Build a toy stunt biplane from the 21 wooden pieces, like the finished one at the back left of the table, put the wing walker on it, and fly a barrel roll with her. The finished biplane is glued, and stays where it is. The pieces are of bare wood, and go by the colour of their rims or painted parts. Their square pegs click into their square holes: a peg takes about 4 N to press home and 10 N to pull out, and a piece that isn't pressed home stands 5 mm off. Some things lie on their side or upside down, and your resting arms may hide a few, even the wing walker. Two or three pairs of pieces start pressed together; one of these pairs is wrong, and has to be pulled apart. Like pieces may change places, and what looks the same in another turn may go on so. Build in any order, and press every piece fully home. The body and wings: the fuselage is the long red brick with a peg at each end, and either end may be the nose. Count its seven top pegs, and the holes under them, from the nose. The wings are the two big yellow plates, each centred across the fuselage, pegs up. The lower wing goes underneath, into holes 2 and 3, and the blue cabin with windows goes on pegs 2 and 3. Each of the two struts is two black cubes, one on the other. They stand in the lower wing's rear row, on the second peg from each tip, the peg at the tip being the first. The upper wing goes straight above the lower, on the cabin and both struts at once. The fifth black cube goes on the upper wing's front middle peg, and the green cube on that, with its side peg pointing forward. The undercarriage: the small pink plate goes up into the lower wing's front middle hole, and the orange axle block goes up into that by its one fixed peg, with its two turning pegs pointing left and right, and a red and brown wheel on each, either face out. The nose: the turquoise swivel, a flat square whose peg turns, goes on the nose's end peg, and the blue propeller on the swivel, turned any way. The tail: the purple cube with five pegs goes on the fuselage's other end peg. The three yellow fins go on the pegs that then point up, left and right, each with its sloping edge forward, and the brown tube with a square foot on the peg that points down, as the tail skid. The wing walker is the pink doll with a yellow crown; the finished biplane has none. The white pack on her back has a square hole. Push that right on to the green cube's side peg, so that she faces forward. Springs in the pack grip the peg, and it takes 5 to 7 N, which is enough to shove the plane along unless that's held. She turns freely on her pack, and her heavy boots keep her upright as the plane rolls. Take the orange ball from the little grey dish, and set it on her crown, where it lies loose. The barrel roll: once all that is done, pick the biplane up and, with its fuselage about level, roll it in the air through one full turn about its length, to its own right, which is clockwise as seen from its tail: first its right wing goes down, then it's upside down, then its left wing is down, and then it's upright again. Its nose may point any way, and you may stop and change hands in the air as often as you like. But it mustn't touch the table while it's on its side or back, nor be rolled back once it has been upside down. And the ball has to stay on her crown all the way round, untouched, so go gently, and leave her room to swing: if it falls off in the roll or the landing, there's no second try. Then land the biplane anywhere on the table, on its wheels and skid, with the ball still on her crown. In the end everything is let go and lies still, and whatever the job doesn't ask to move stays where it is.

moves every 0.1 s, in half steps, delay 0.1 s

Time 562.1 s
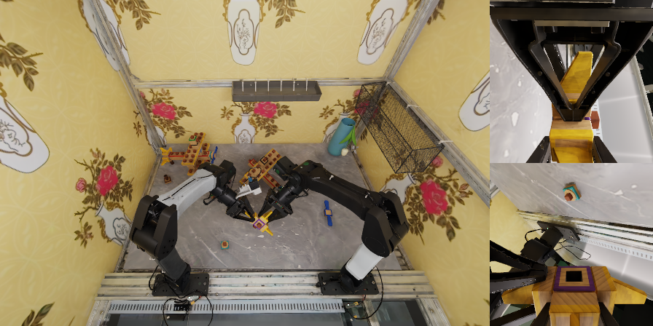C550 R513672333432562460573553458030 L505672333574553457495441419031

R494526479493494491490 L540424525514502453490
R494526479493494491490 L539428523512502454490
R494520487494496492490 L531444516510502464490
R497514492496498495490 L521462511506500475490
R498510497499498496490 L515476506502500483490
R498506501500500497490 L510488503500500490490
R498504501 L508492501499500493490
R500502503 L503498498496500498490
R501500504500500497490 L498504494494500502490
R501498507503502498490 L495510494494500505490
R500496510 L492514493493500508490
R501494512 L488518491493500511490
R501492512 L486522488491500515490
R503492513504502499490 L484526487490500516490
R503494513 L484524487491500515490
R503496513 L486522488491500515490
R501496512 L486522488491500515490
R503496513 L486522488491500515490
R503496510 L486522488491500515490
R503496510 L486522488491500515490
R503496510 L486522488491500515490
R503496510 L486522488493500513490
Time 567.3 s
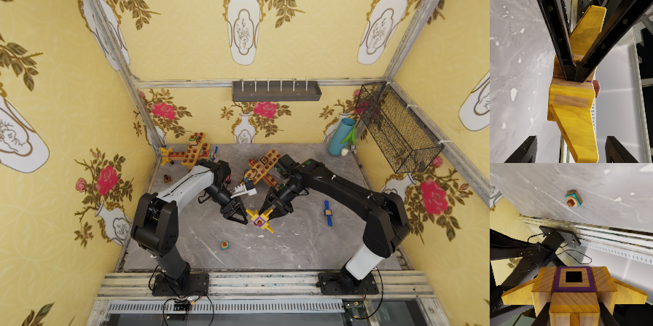C550 R513672334433564463574553458030 L496671335569558456503437422063

L499382544530486451500
R499498498 L496410559529478462500
L490430577530472476500
L494446576528474483500
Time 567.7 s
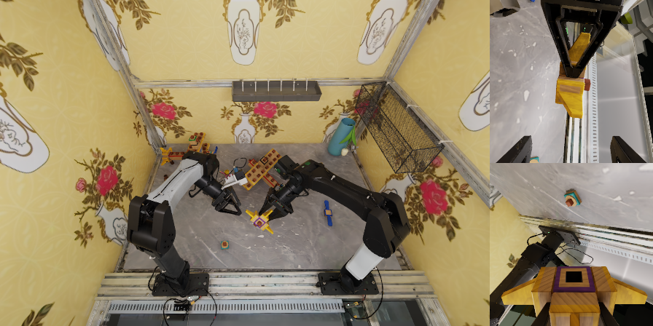C550 R513672334432563463573553457030 L492664340575556464506440420064

L487464584527474492500
L481476592526472497500
L484474589528474496500
L479480596526472500500
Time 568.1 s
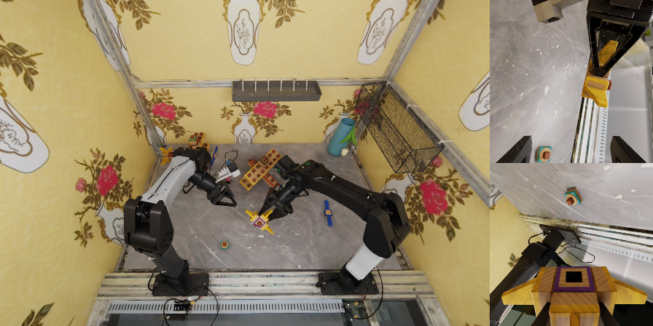C550 R513672334432563462573553457030 L487664348575562475520443420064

L474488599524470504500
L479486593524474501500
L473488598525472503500
L468488602525470506500
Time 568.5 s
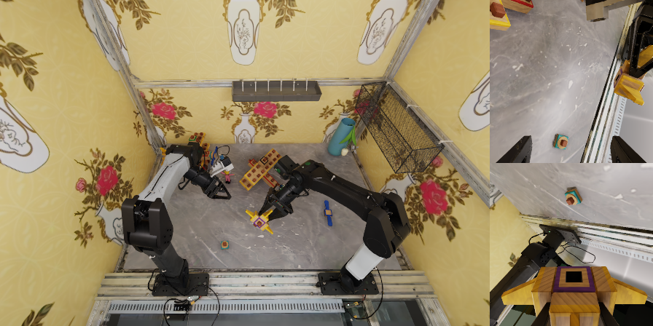C550 R513672334432563462573553457030 L479667357570571487539448424064

L473482595527474502500
L467484600527472505500
L463484601527470505500
L469480596527472502500
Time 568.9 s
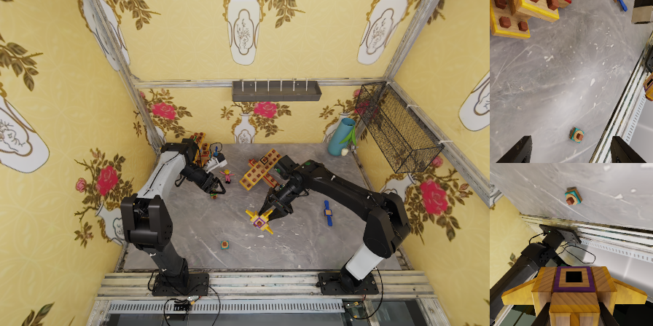C550 R513672334432563462573553457030 L472670365562578497555453431064

L462480597528470503500
L457480600528468506500
L463476595528474503500
L456476599528472503500
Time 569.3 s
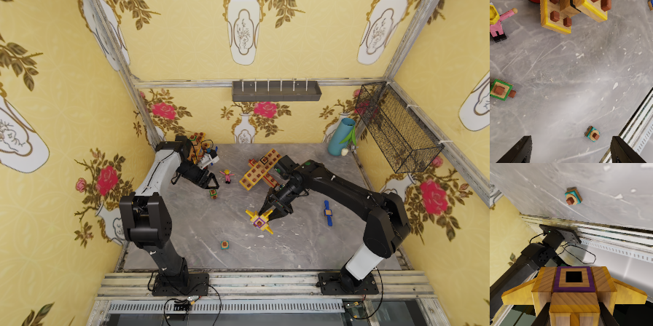C550 R513672334432563462573553457030 L464672371555584505568459439064

L450476601529468505500
L458474595530472502500
L452472597531470504500
L446472599531468506500
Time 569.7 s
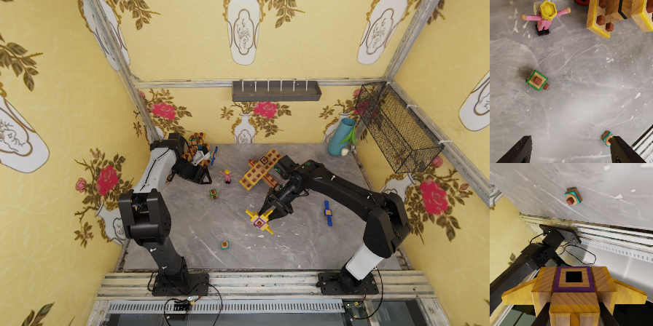C550 R513672334432563462573553457030 L455674378545588513580466451064

L454470593531472504500
L445470595532470505500
L440470596533468507500
L448468592534472504500
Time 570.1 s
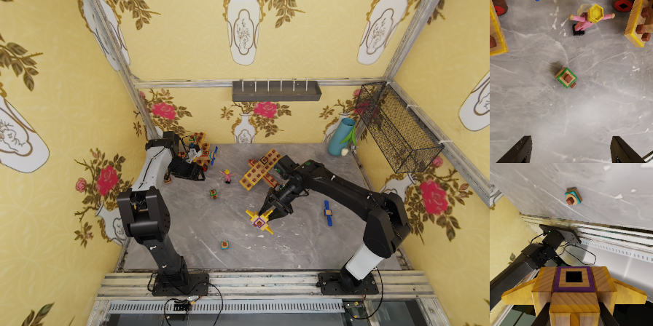C550 R513672334432563462573553457030 L444676384534592520590474466064

L439468594535470506500
L435466595533468507500
L442464591535472506500
L435464592536470507500
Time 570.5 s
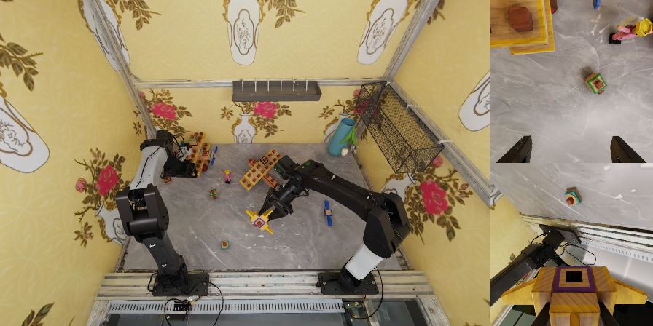C550 R513672334432563462573553457030 L434678389522594525597482481064

L429466591536468507500
L437464588535472506500
L430466589536470507500
L424468588537468509500
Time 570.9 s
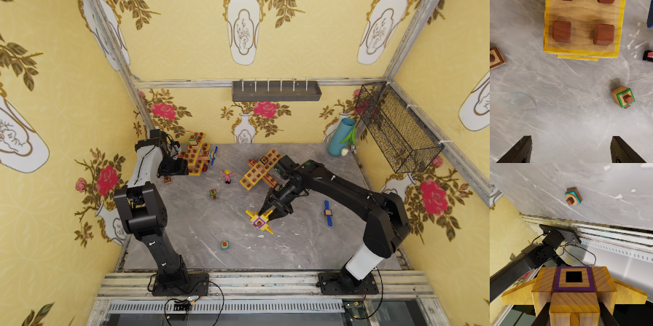C550 R513672334432563462573553457030 L424680392511595529599489497064

L433464583537472509500
L426470584537470509500
L422476582539468510500
L430474579537472509500
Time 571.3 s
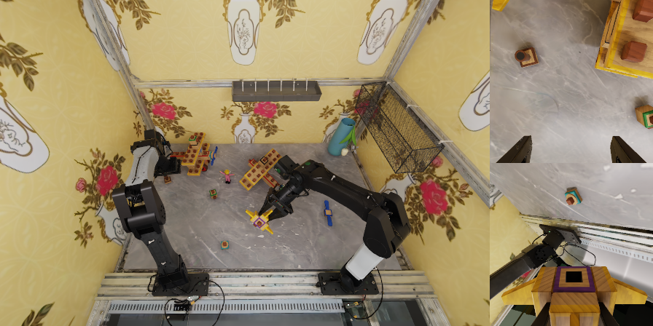C550 R513672334432563462573553457030 L413682395500595532599496513064

L426486577539472510500
L423500574536470510500
L426506574536472510500
L442522571535480508500
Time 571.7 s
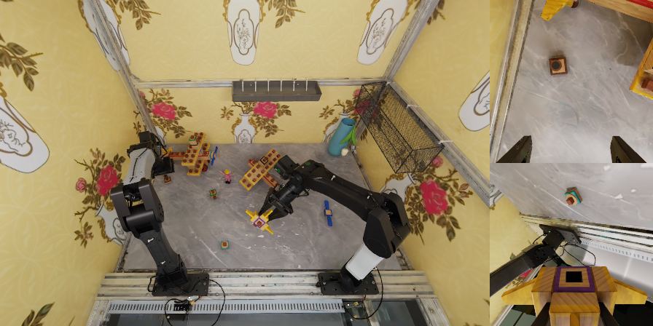C550 R513672334432563462573553457030 L404685397490593534596501527064

L461536567535488506500
L475546565534494504500
L481522569535498503500
L482512570538500503500
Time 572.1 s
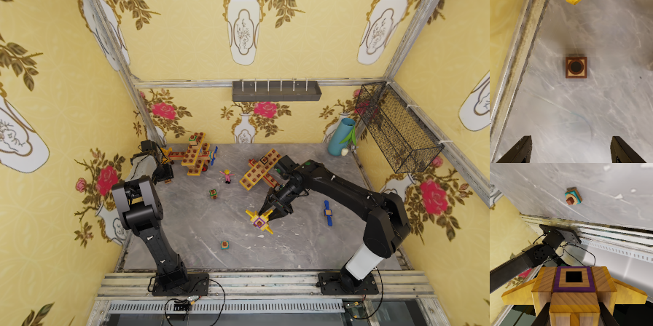C550 R513672334432563462573553457030 L399699396484594531594504535064

L485504571538502503500
L485506565537502501500
L487504564535502503500
L488498563534504501500
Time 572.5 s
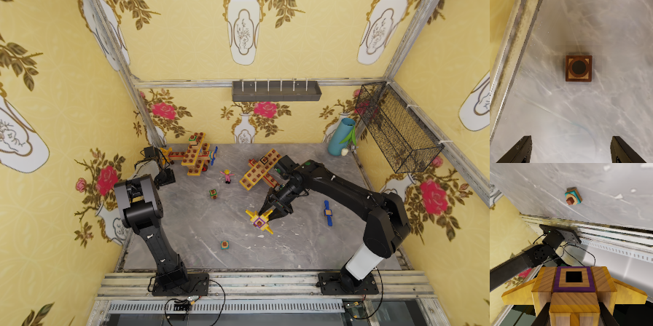C550 R513672334432563462573553457030 L399705397483593533593504536064

L488490568534504501500
L487484574534504501500
L485482575534504501500
L486484572533504500500
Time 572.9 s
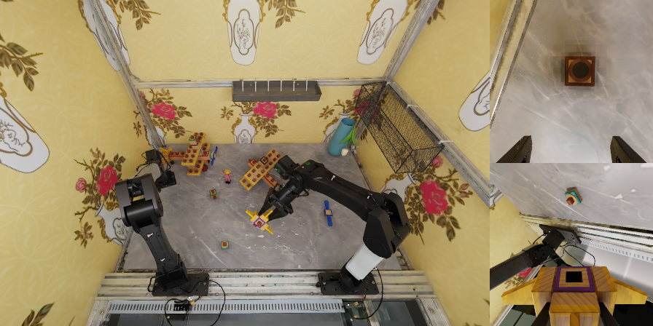C550 R513672334432563462573553457030 L398709397483592534593504536064

L487482571533504500500
L487482571533504500500
L489476570531504501500
L491472566531504501500
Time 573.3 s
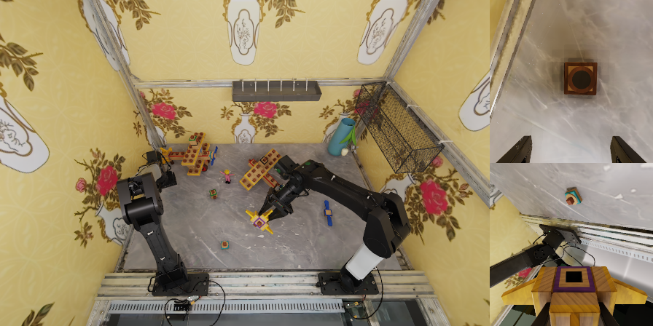C550 R513672334432563462573553457030 L398712399482592535593504536064

L491466563530504499500
L492464565533504500500
L491464563530504499500
L491464563530504499500
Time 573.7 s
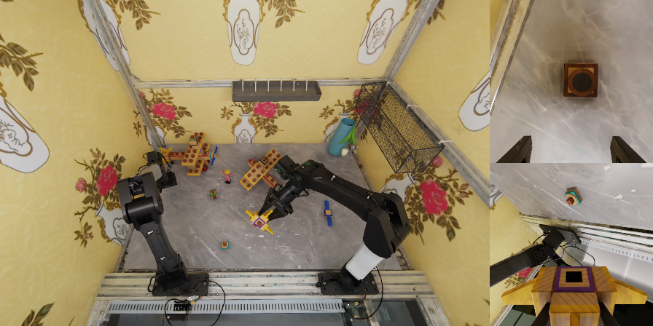C550 R513672334432563462573553457030 L397712399482592535593504536064

L493466559528504500500
L491468553526504500500
L493472543521504501500
L493478533517502502500
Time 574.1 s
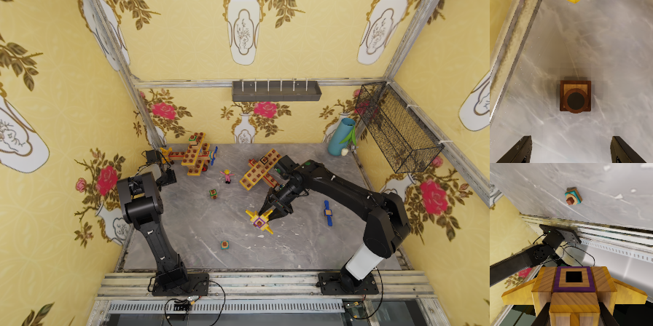C550 R513672334432563462573553457030 L397710404483589542593501536064

L495488519510502503500
L497494510
hold
hold
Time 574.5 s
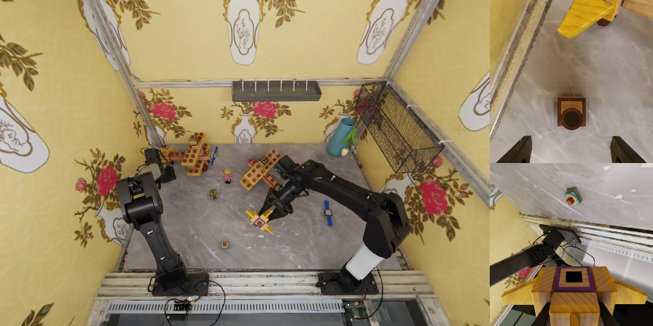C550 R513672334432563462573553457030 L396708407483586547594499535064

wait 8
L500512503
L500522510
L498532517
L496534524
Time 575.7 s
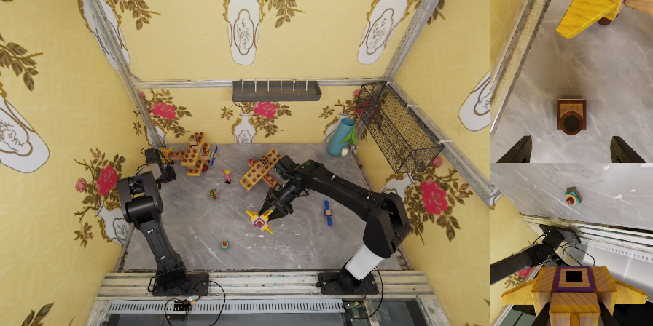C550 R513672334432563462573553457030 L396710408483587546594500535064

L496520521
L496514521506500501500
L496508521507500502500
L496510521507500502500
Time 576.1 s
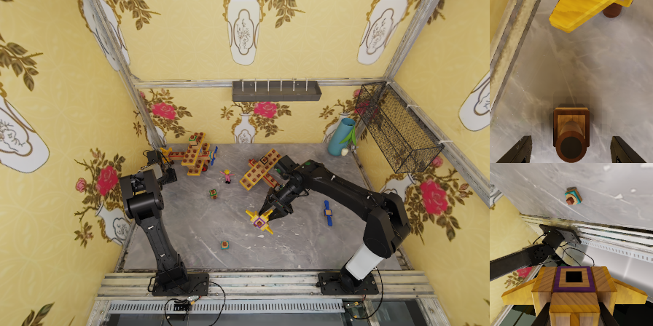C550 R513672334432563462573553457030 L395715410484588545594500535064

L496512521
L498512517
L496510518
L500504513
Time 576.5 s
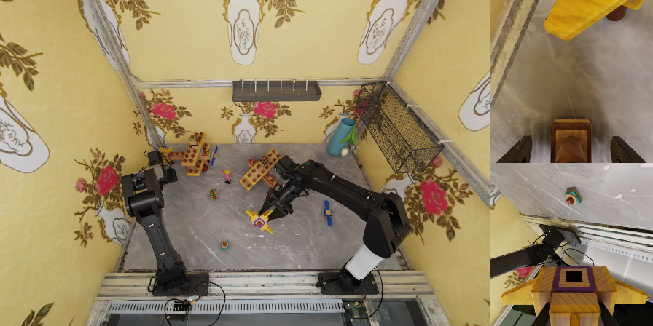C550 R513672334432563462573553457030 L395718412483587546594500535064

L502500506
L502496503503500500486
L504496502503500500486
L504496502502500499460
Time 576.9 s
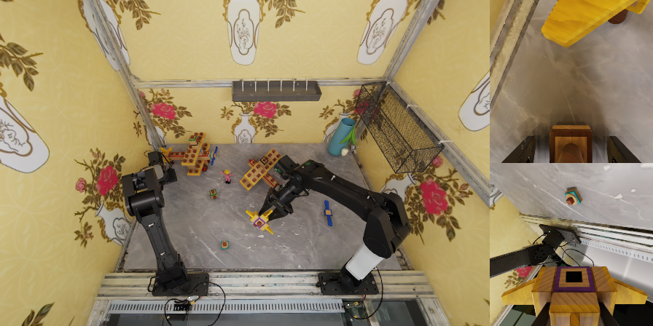C550 R513672334432563462573553457030 L394719412483587546594500535050

L504496502503500500460
L504496502503500500466
L503496500503500500471
L503496500502500499471
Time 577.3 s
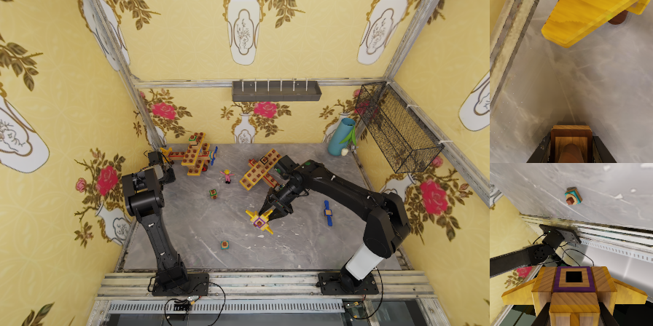C550 R513672334432563462573553457030 L394718413483587547594500535030

L503498500500500500471
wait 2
R492506506510500503490 L500478500
R484514512521500507490 L498458501
R479518522530500509490 L496430508
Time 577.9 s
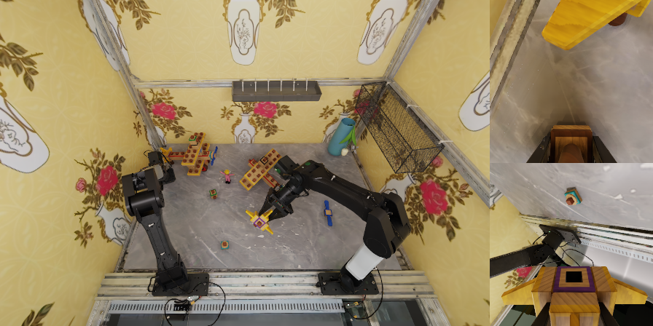C550 R513673334432563463573554458030 L395719412483587546594500535030

R472514530536500513490 L492400519
R475504533531502511490 L494406518506500501490
R474500535529504510490 L496400514
R473500534529504510490 L499402508
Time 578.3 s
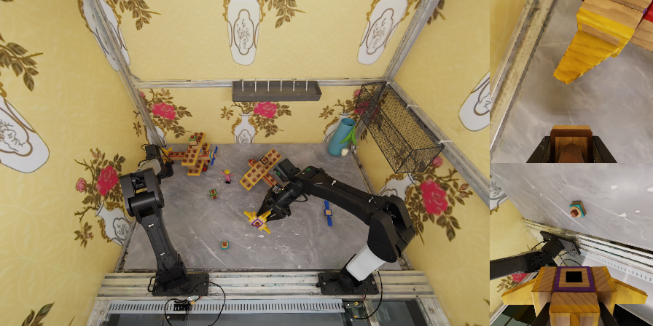C550 R511675336429565471571562466030 L393708416483586547594500535031

R474500531529504510490 L496394511
R474500531527506512490 L499386508
R473496534528506513490 L503390498
R473494537530506515490 L506398488
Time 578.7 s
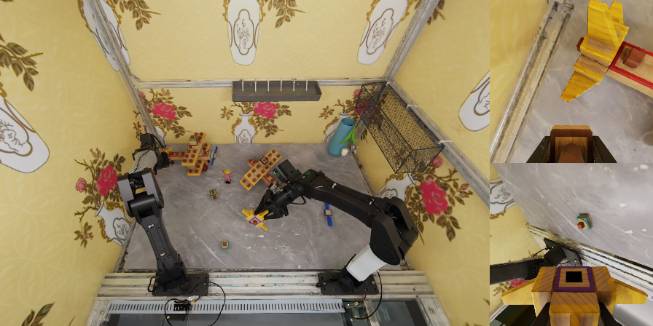C550 R509677338427565478568567471030 L392693420482585549594499535031

R475490533524506511490 L508424484495500497490
R474488531524506511490 L518424481496502495490
R474488531526506513490 L531426475497502490490
R474488531528506513490 L539408475500502487490
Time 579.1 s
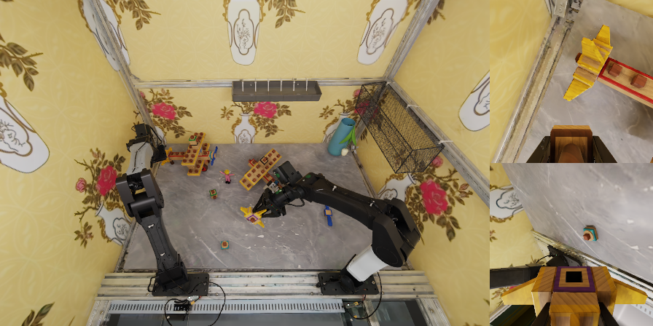C550 R507678341425564484566571476030 L392684419483586548594499535031

R478488527523506513490 L532414482504502489490
R475482530524506514490 L548412480506502485490
R474480531528508516490 L564416475505504478490
R472480532529508518490 L576414473506506472490
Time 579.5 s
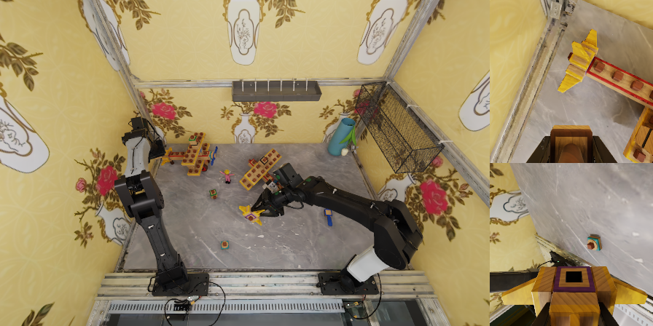C550 R506679343423562490563575480030 L396675418487587549594494535031

R477480529525508516490 L561426477505504478490
R475474533525508516490 L567428475507504477490
R475472533526508517490 L575430472506504472490
R472472532529508518490 L588426469507506467490
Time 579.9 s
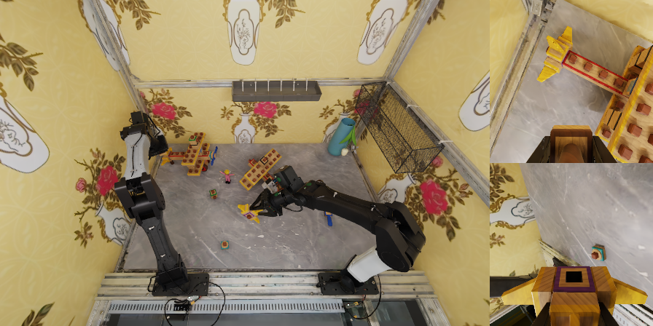C550 R504679345420559497559579486030 L405667415499587550593482533031

R477474529524508517490 L570434475507504474490
R477470529525508519490 L573436473508504471490
R476466531529510520490 L579438468507506467490
R475466530529510520490 L585440466504506463490
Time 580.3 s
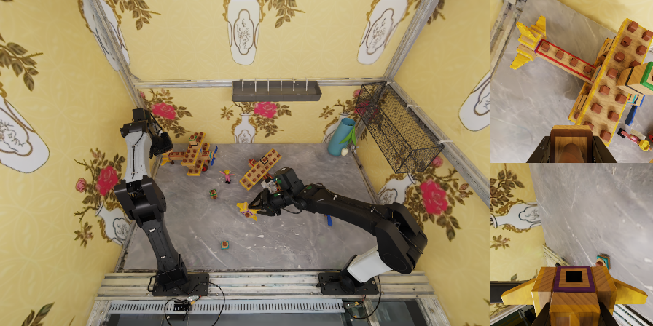C550 R503679346417556503556583491030 L415660413511585552590469531031

R475460530531510524490 L594440461502508460490
R475458530533510525490 L599444458501508459490
R478456530533510525490 L592448458499508460490
R477450529531510526490 L591446454498508458490
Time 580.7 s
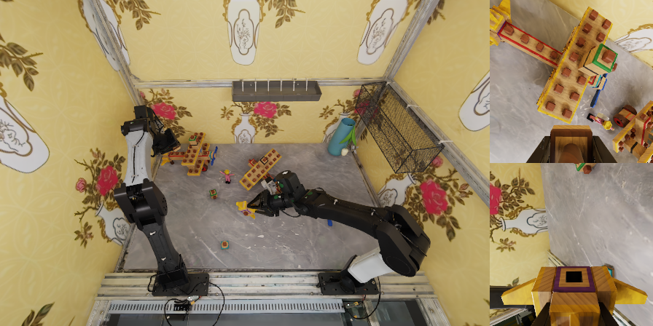C550 R502679348414551511551586497030 L427653409526581553584454528031

R478446530532512528490 L591446451497508457490
R480446526531512526490 L587452452495508458490
R481444525532512528490 L589452448492508458490
R483440524532512531490 L590448447494510457490
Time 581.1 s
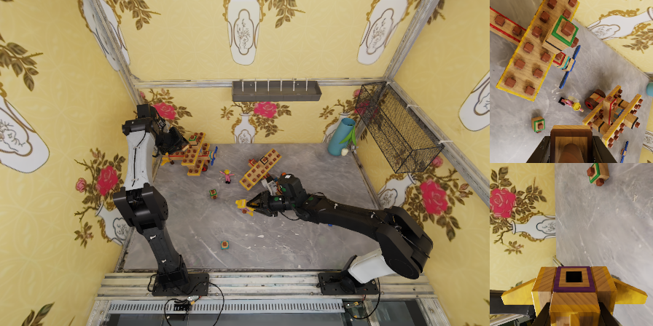C550 R501677348412544517545589504030 L438648405542575551576440527031

R485442522531512529490 L582452448492510461490
R488438520530512532490 L582450443491510459490
R491432517532512534490 L583448440489510457490
R492432516530512532490 L574454442489510460490
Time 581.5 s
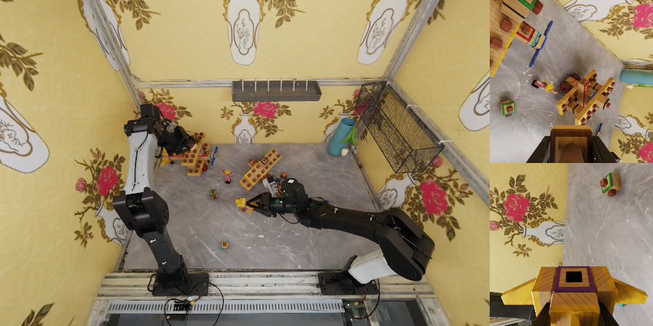C550 R501676349409535524538592510030 L449643399556569547565429527031

R496428514530512532490 L576450438488512459490
R496426511533512535490 L578448434487512457490
R497430510529512533490 L568454438487512462490
R501428507527512535490 L570452434483514460490
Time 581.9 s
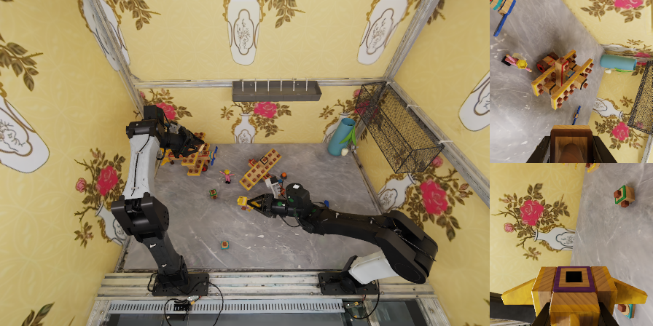C550 R501674349408526528532593516030 L457638393567562542555421528031

R505422506529514536490 L571448429482514458490
R507426505527512535490 L560458437481512464490
R510426503527512535490 L563456428477514462490
R511424501526512536490 L563452425475514459490
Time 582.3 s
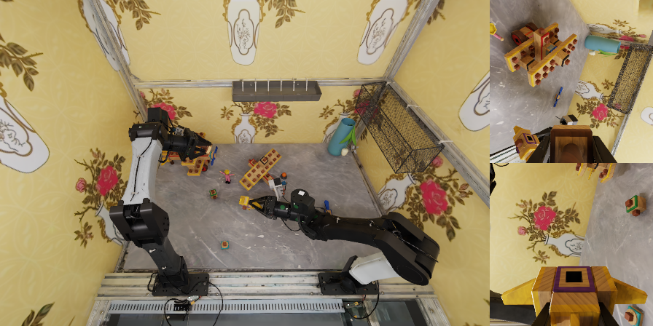C550 R503671348407516533524594522030 L465634386578553534543416532031

R508430501522510531490 L552462436478512466490
R504432505520508528490 L552462431474514464490
R499436508517506522490 L553460425472516461490
R501444507515506519490 L557468417463516460490
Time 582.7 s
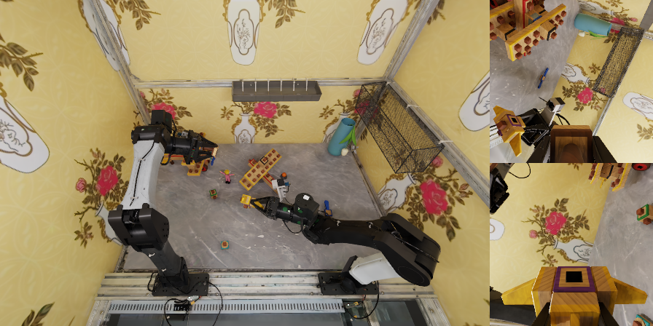C550 R504668347407507536518595527030 L473630378587543524531414540031

R499452506511506517490 L556470413458518459490
R499454506511506517490 L551480419454516465490
R499456506511506517490 L544494427450514468490
R499458506510504515490 L536524439445510479490
